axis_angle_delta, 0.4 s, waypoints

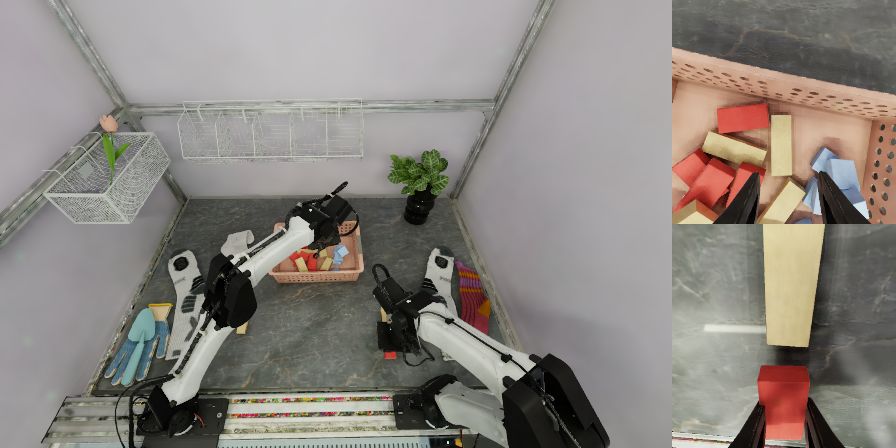R 144 -212 31, -3 8 -100, -2 -100 -8, 29. L 463 -25 91, 49 5 -87, 21 -98 6, 43. Camera -50 -63 790, 64 -1 -77, -2 -100 0

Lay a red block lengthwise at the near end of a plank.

right position: 0.2 -0.2 -1.1; rotation: -0.81 -0.34 -0.48 1.6; gripper: 0.0
left position: 0.8 0.2 -0.2; rotation: -0.65 0.59 -0.48 3.9; gripper: 4.3
